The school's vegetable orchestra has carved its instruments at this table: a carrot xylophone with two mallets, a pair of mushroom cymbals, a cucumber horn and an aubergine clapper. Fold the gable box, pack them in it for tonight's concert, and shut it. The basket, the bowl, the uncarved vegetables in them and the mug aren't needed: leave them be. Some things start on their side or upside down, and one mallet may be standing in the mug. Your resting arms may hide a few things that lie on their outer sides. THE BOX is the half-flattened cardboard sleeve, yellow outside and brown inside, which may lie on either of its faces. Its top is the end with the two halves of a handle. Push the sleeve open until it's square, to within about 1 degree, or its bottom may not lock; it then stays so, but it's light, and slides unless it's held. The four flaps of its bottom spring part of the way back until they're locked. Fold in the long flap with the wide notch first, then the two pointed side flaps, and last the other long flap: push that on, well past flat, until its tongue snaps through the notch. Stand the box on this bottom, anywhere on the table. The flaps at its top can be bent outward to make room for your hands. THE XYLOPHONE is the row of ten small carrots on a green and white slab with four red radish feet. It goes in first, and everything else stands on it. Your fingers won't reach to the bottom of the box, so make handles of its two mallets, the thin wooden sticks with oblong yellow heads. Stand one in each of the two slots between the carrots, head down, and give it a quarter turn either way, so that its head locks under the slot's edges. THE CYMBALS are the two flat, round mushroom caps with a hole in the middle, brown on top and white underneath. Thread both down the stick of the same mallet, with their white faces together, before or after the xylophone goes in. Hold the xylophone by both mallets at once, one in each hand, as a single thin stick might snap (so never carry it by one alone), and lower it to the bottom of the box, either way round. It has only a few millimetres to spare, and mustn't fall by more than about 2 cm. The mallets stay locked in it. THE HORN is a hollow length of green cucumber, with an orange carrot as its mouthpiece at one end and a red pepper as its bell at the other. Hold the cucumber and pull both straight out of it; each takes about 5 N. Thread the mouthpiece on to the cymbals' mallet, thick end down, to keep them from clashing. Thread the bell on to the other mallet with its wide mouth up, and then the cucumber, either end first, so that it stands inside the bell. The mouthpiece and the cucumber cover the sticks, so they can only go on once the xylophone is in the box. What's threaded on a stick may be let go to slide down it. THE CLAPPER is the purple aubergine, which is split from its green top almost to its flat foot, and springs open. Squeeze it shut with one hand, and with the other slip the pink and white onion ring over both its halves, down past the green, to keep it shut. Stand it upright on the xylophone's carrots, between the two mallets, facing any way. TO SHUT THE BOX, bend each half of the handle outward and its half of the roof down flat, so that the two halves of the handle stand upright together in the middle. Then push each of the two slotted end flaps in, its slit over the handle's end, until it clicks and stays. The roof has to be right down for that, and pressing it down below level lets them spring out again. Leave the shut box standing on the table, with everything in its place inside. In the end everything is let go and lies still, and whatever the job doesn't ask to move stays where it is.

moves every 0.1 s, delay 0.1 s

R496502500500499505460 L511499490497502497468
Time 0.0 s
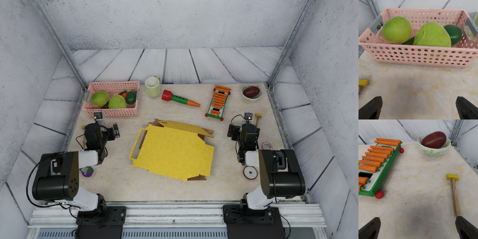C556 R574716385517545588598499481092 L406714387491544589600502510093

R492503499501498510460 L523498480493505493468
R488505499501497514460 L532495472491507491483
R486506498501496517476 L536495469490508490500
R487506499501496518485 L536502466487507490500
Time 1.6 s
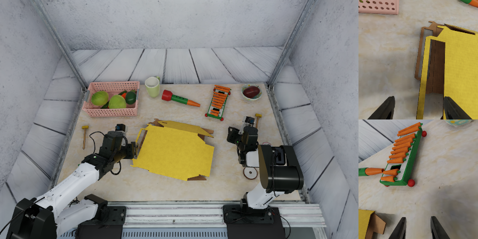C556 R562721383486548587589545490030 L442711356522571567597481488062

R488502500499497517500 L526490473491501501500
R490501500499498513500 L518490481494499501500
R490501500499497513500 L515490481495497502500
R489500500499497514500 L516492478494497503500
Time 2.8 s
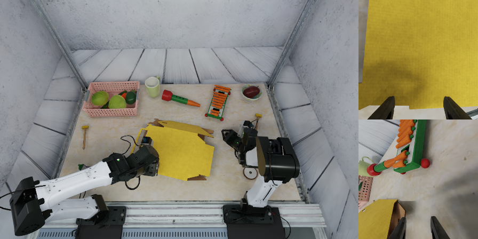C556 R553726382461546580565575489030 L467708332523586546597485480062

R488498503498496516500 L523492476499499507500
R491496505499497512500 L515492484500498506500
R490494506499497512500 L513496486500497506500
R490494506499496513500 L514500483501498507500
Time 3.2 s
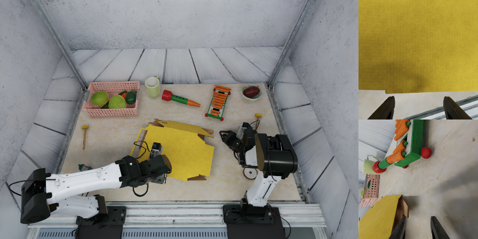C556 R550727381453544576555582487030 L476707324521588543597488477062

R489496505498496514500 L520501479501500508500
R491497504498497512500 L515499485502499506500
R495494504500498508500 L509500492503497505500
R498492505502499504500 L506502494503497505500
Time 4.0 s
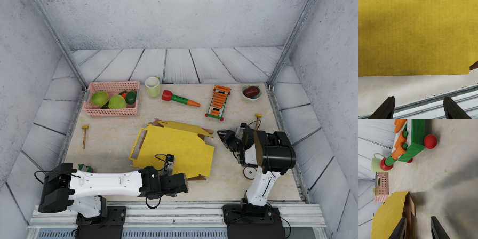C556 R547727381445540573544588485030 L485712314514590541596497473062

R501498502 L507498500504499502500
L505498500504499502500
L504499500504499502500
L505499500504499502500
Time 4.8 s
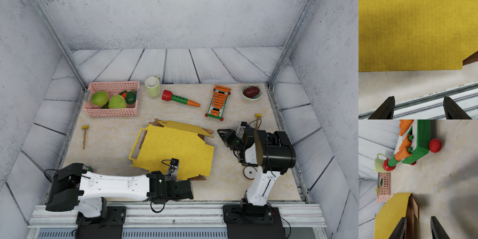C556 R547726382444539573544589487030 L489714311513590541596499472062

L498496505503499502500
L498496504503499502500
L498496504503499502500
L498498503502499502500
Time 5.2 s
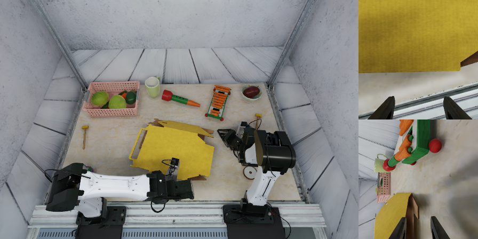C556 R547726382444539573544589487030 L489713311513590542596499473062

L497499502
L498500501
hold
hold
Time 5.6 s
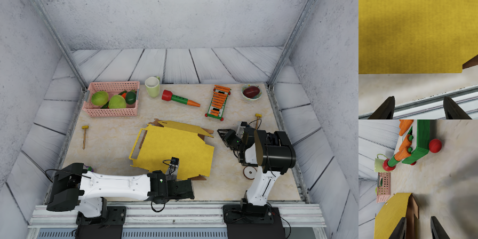C556 R547726382444539573544589487030 L488713312511589544596502473062

hold
hold
R498502502497494501500 L504511502
R496503503494488501500 L507523505
R494505503491483502500 L509532507
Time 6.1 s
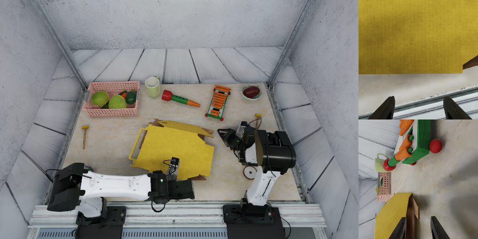C556 R547726383443539572544589487030 L489714312510589544596502473062

R490509498488479502500 L509538509
R486514491486478503500 L508530513
R484516487485478503500 L509520516
R480515485488484503500 L507510511500501497500
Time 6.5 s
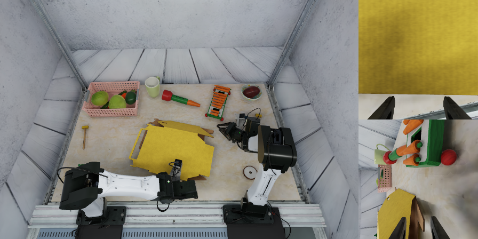C556 R547725388431542560545589490030 L491723315509589544597503474062

R477513486491490503500 L503506505
R474510488493494502500 L501506500
R472508493495496502500 L498506500
R478504496496497501479 L497506499
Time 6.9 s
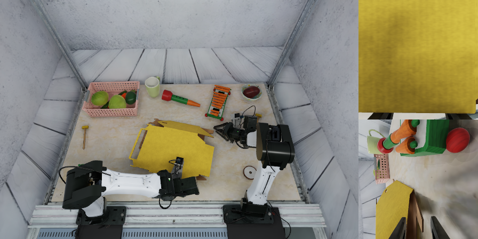C556 R543727387426544551545589488030 L493724317511589545597501475062

R486502498497500501479 L496507499
R492500499498501500488 L497505499
R492499500 L499503500
R492499499499500500491
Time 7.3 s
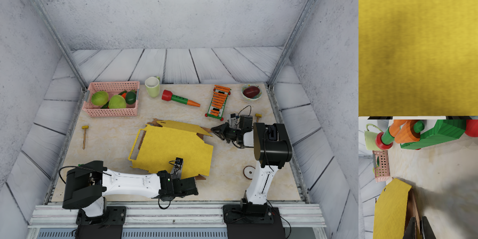C556 R538728387425544548544589487009 L492725317511589545596502474062

R493499498499499500492
R494499498
R495500497
R495500497
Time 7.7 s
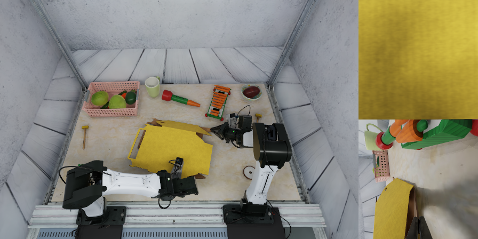C556 R537728387425545549544589487003 L493725317511589544596501473062

R495500497 L501499506499500501500
R496500497 L503498514498500501500
R497499497 L504492517492500502500
R497499497 L508484516488501503500
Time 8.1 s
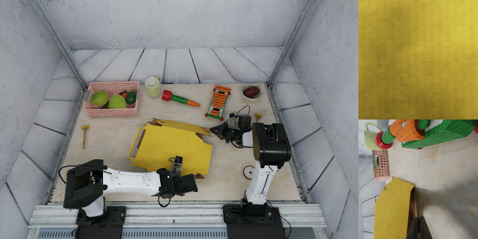C556 R537728387425545549545589488003 L492726319509591541597502474062

R497500494 L512477516485501502500
R497501493 L511476516483500502500
R496501493 L508480513482501504500
R497501493 L505483511481501505500
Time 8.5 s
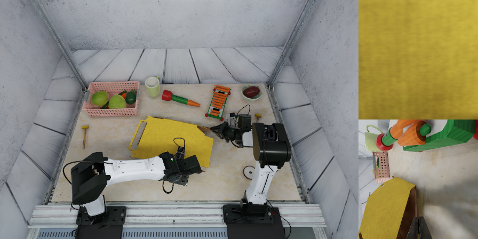C556 R537728388426545549545588487003 L494720324506596526597501475062

R497501493 L504486509481502505500
R497502493 L503487509482502505500
R497502494 L502491505488502503500
R498503495 L502493505491501502500
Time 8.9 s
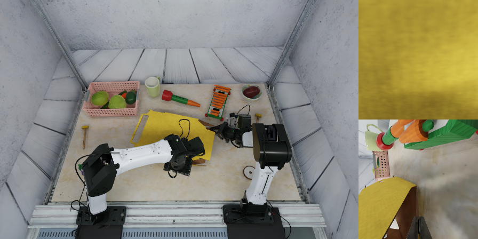C556 R537727387425545549545588487003 L496716329502600508597500475062

R498503496 L502494505493501502500
R499503497 L504494509495500502500
R499503498 L504495509
R499503498 L504496509
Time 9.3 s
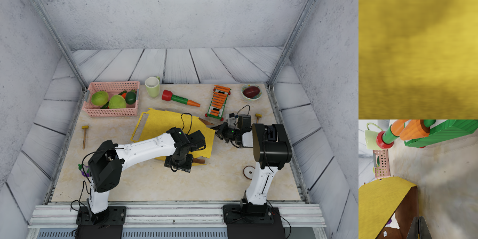C556 R537727387425545549545589487003 L496715330499600500596501474062

R499503498 L504496509
R500503498 L505496512
R500503498 L506496514
R500503498 L505496512
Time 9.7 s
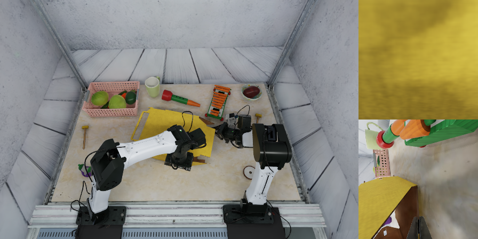C556 R536727386425545548545589488003 L496715331499600499596501473062

R500502499 L504497509
R500503499 L504497507
R500503499 L504497507
R500502500 L504497506
R500502500 L504497507
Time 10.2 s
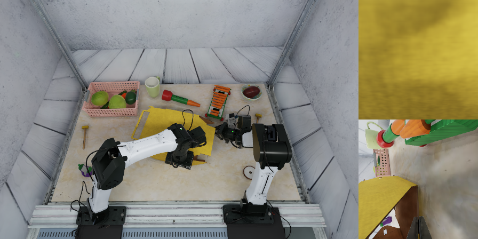C556 R536727386424544548544589488002 L497714332499600498596501473062

R500502500 L503498506
L502499504
R501502500 L501499502
L501499502
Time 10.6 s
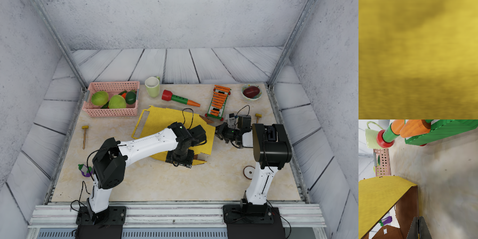C556 R536727386424544548544589487002 L497714333499600499597500474062

L501500502
R501502500
hold
R501502501
L499497494
L497494488
L493492484500498497479
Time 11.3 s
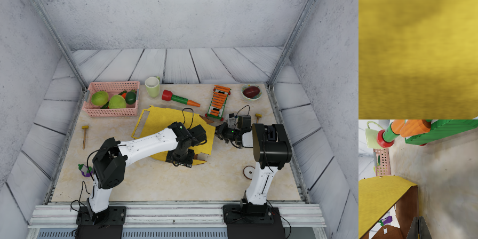C556 R536727386424544548544589488002 L497714334499600499597500474062

L488490482500496495479
R502501501 L480488482500492489489
R502501502 L477486484499488484500
R502501502 L477486487499486479500
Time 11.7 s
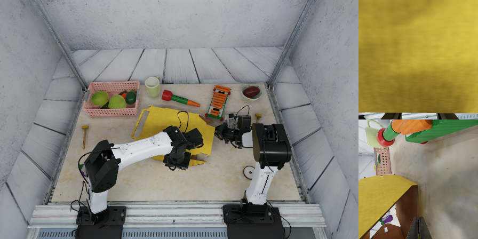C556 R536727386423544547544589488002 L493714330503600501597497478041

R502501502 L480488490499485476500
R502501502 L483490490499486475500
R502501502 L485491489499487474500
R502501502 L486491489499488474500
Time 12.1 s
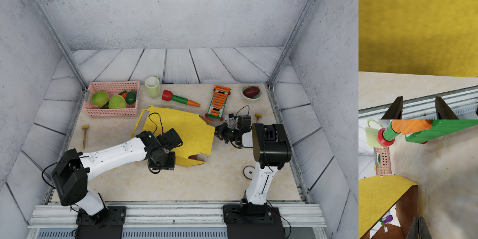C556 R536727386423544547544589488002 L483711329522597506598479494041

R502501501 L486490489500489473500
L486490489501490473500
L485490489501490472500
L485490492502491472500
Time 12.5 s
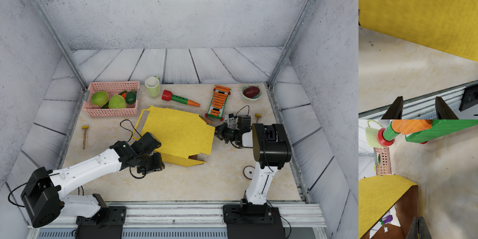C556 R536727386423544547544589488002 L475710328541590514590458507041

L486489495503492472500
L488489501504494473500
L489489504505496473500
L489490509508497473500
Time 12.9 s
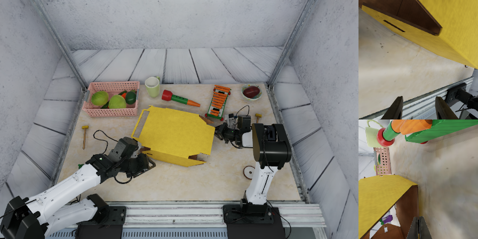C556 R536727386423544547544589488002 L466709330558577526576437518041

L490489511511499474500
L491487513515501475500
L492484515518502476500
L493483514521504479500
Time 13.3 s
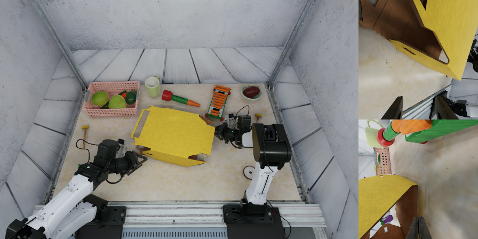C556 R536727386423544547544589488002 L458709335567564538560423522041

L496482511522505482500
L499481508521507485500
L505481503517508489500
L505483501516508491500
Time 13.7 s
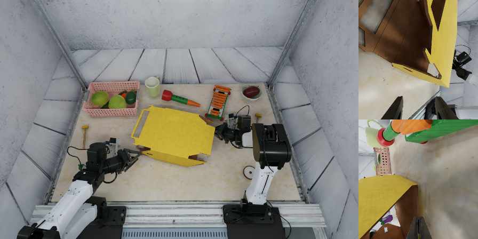C556 R536727386423544547544589488002 L452708342572545552545412514041

L505486500515508493500
L501491499513506494500
L502491499512506495500
L502491498512506495500
